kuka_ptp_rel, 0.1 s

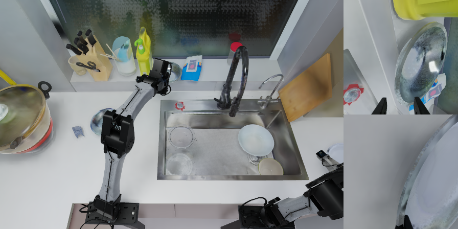R joints -64 91 44 -12 -2 -94, 164 -633 258, 26 -45 -85, 42 -74 52, 2. L joints -20 131 118 -35 -6 -98, 581 119 360, 67 -12 -73, 72 -13 68, 33. Camera -104 49 1167, 52 3 -85, 3 -100 -2

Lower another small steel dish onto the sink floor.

R: PTP_REL {A1 0.00, A2 0.11, A3 -0.05, A4 0.13, A5 0.03, A6 -0.01}
R: GRIP(0.0)
L: GRIP(34.2)
